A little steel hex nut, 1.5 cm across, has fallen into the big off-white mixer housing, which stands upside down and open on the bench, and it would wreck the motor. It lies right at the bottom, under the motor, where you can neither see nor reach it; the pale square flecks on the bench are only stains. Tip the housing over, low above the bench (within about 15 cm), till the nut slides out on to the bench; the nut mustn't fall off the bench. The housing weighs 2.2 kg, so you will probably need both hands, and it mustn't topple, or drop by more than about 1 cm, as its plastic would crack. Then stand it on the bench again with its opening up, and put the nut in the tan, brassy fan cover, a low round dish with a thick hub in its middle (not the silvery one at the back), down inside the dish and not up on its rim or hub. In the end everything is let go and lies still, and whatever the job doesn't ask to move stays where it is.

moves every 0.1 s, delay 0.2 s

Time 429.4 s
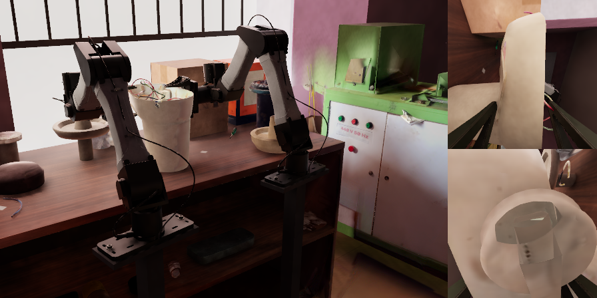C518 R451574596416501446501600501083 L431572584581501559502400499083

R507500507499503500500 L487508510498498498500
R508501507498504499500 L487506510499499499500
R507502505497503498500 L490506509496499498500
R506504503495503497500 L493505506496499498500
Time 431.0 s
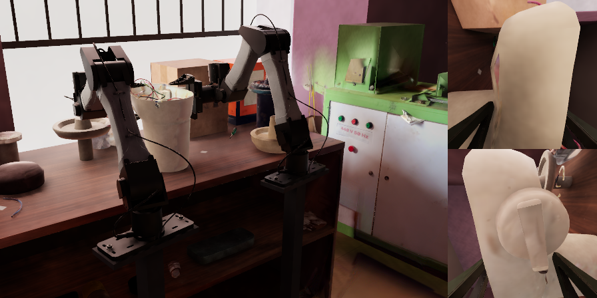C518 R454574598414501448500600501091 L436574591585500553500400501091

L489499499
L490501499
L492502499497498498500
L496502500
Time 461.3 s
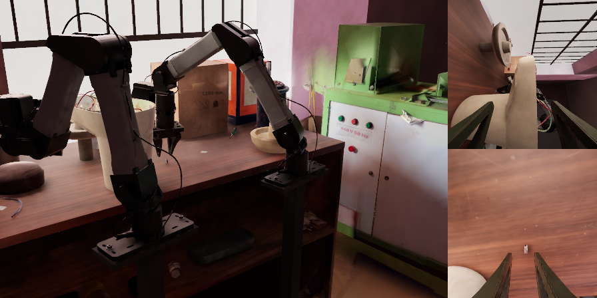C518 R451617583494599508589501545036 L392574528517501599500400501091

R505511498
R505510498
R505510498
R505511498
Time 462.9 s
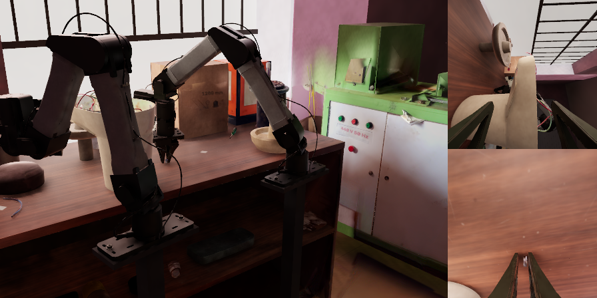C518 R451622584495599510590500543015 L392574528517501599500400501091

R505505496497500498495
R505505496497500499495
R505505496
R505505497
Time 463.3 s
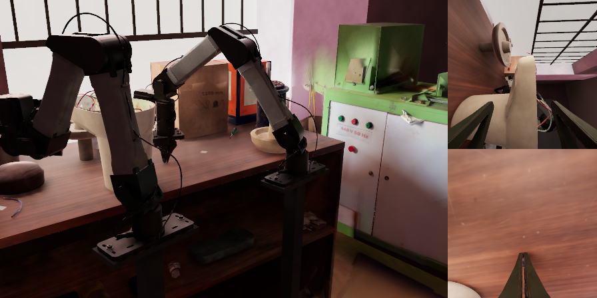C518 R451622583495599510590501543004 L392574528517501599500400501091

R505505497
R505505497498500498505
R505505497
R505505497
R505505497
R505505497
R505505497
R505505497
R505505497
R506498497
R507491498
R514479501499501497500
R520467505500501496500
R527456514503502497500
R531445524507502499500
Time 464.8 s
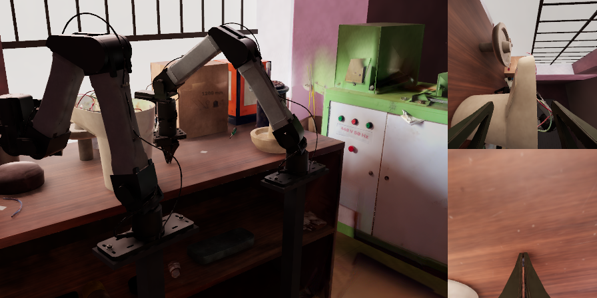C518 R455622581501600506590496543004 L392574528517501599500400501091

R533446530509502500500
R536456530509501499500
R534466526508500498500
R537470525508500497500
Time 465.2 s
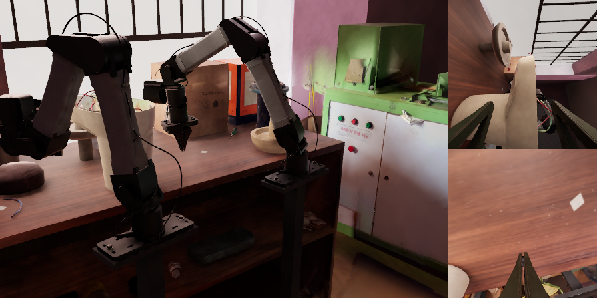C518 R466611585508599506591490540004 L392574528517501599500400501091

R538470525508499498500
R537471525508499498500
R538472525508499498500
R540474525508499497500
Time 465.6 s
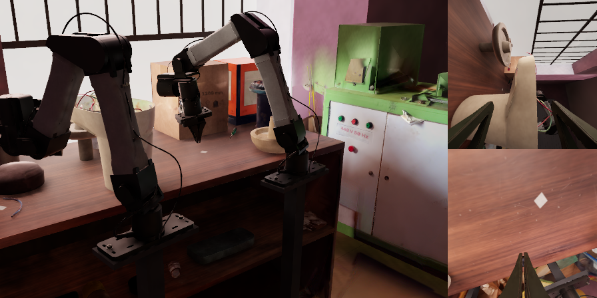C518 R478607590514599508591483538004 L392574528517501599500400501091

R540476524508499497500
R541477524508499497500
R543478524508498497500
R542479523507498496500
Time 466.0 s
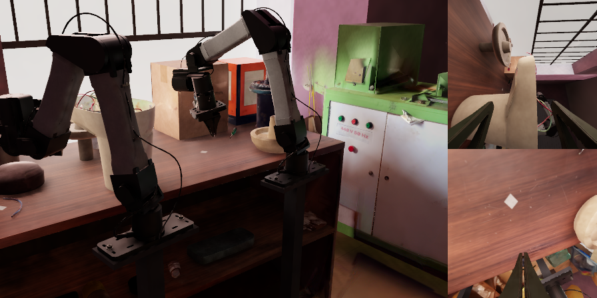C518 R491604595519598511591478536004 L392574528517501599500400501091

R542481523507498496500
R543483523507498495500
R543484522507498495500
R542485522508498495500
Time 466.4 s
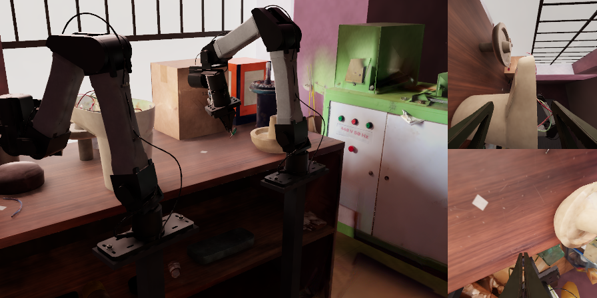C518 R504602600524596512590473534004 L392574528517501599500400501091

R539486522508498495500
R536486520508498495500
R530486518508498496500
R525487516507497497500
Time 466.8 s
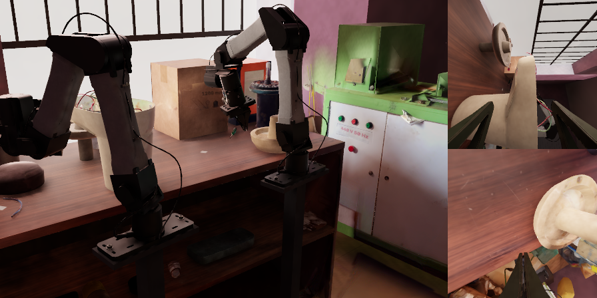C518 R516602604530595513589468532004 L392574528517501599500400501091

R521487515507498497500
R519488513507498497500
R516487512507498497500
R515487511506499498500
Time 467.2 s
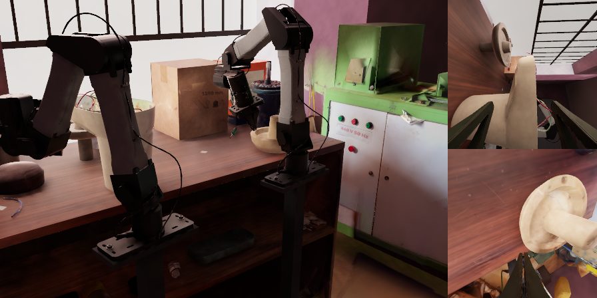C518 R523603607532593515588465532004 L392574528517501599500400501091

R514486511507499498500
R514487511507500498500
R514487511507500498500
R511486510506500499500
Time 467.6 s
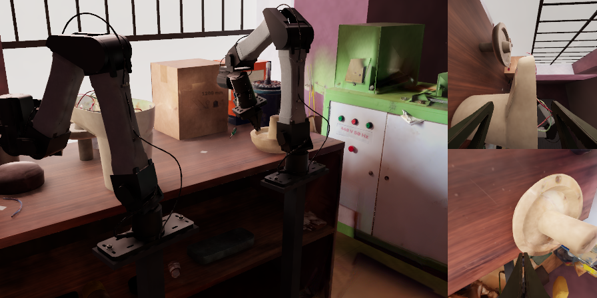C518 R526603609534593515587462533004 L392574528517501599500400501091

R509486508506499499500
R506485508506499500500
R506485508506499500500
R506485508506500500500
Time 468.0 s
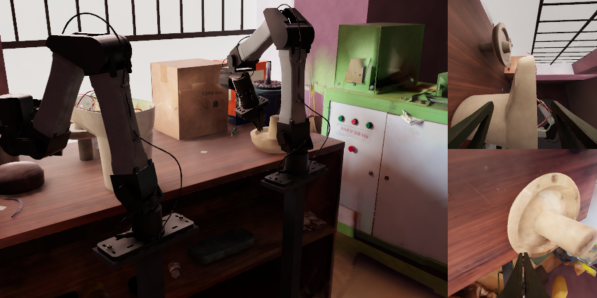C518 R528604609535592516586462533004 L392574528517501599500400501091

R505485508506500500500
R504488507505500500500
R502492505504500500500
R501495504
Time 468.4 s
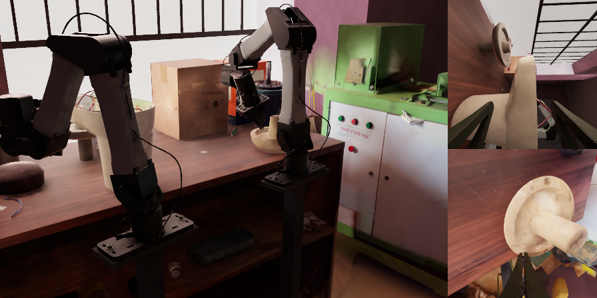C518 R529602610535592518586461532004 L392574528517501599500400501091

R500497502
R499499502
R499499501
hold
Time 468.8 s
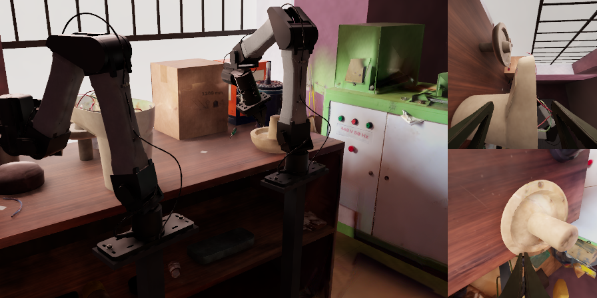C518 R530600611535591521586460531004 L392574528517501599500400501091

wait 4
R503504504
R507510507
R510516506
R511523501496499498500
R510528495494499497500
R508531493493499497500
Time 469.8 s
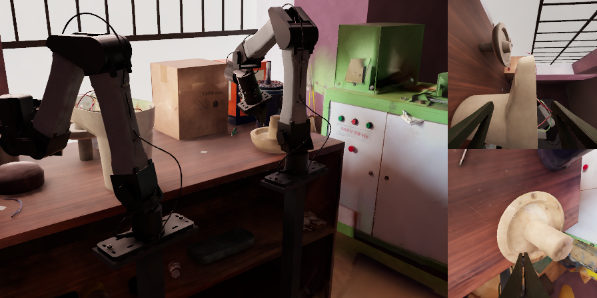C518 R531601616533591525588461527004 L392574528517501599500400501091

R507529491493499497500
R506526490493499497500
R505521490493500497500
R505519490493500497500
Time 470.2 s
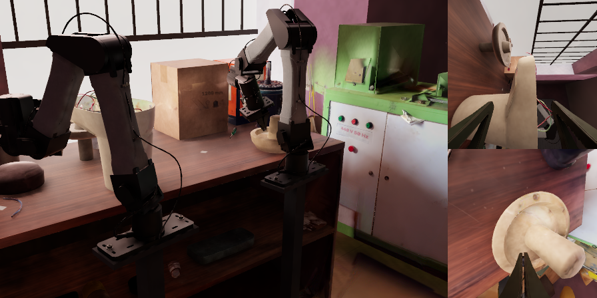C518 R532606617533591526588460527004 L392574528517501599500400501091

R505517490494500497514
R504515490494500498508
R505515490494500497500
R504515490494500497500
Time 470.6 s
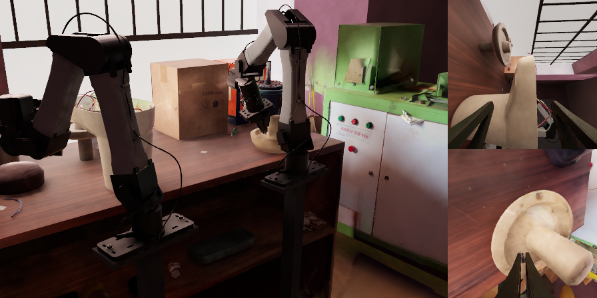C518 R532607617533591525587460528011 L392574528517501599500400501091

R504515490494500498500
R504512492495500498500
R502506496
R500497498
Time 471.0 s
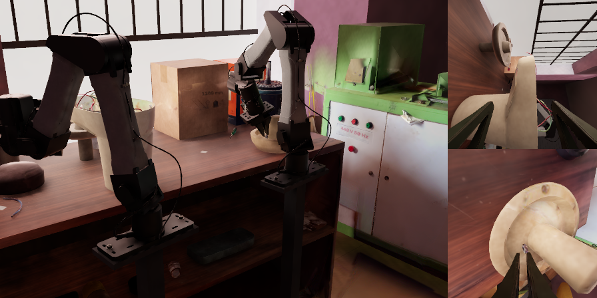C518 R533610615535591522587460529012 L392574528517501599500400501091

R500491498
R500474499
R498458503
R494439511506500503500
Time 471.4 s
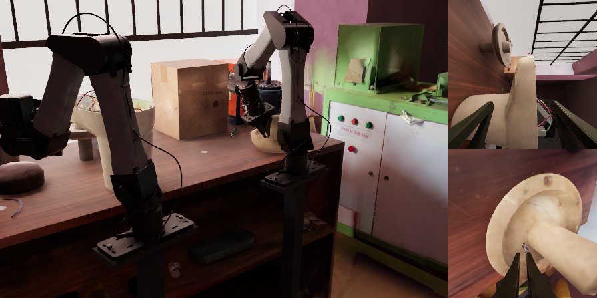C518 R534610612537591518586459531012 L392574528517501599500400501091

R493428514508500505500
R493445513509500505500
R494468511508500504500
R496484505505500503500
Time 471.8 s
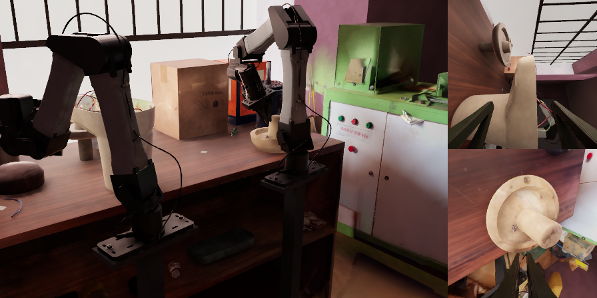C518 R534595613538591516585459532012 L392574528517501599500400501091

R497487504504500502500
R497487504504499502500
R497487504504499502500
R497488504504500502500
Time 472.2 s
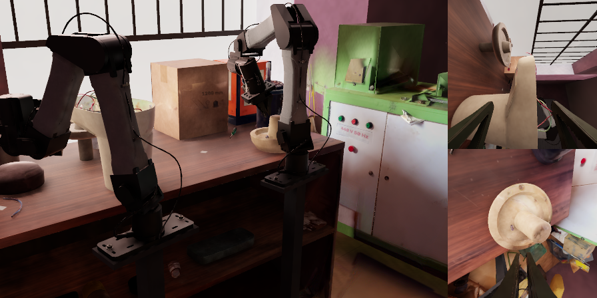C518 R534592613537591517586459531012 L392574528517501599500400501091

R497491503503500502500
R498495501
hold
hold
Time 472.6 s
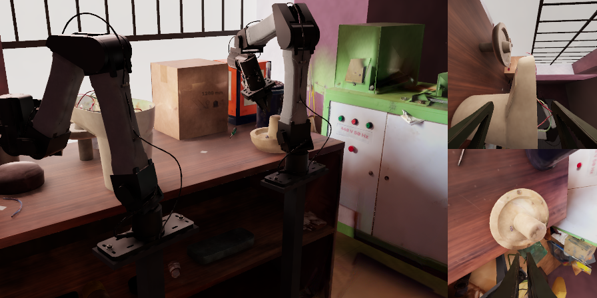C518 R533589615536591521586459529012 L392574528517501599500400501091

hold
hold
hold
hold
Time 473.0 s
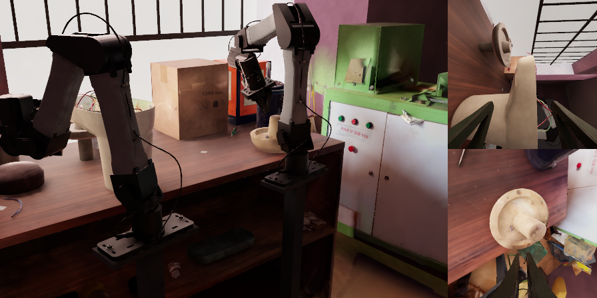C518 R533589614536591520586459529012 L392574528517501599500400501091

hold
hold
hold
hold
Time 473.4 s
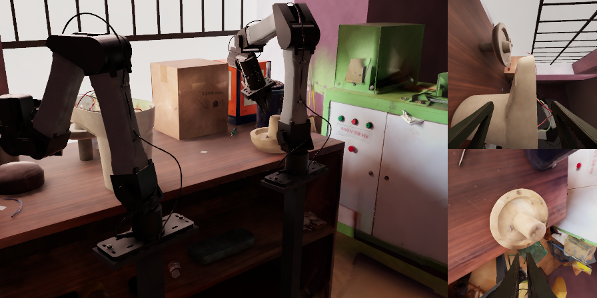C518 R533589615536591521587459529012 L392574528517501599500400501091

hold
hold
hold
hold
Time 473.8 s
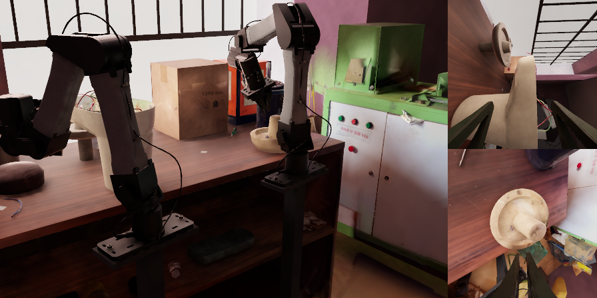C518 R533589614536591520587460529012 L392574528517501599500400501091

done
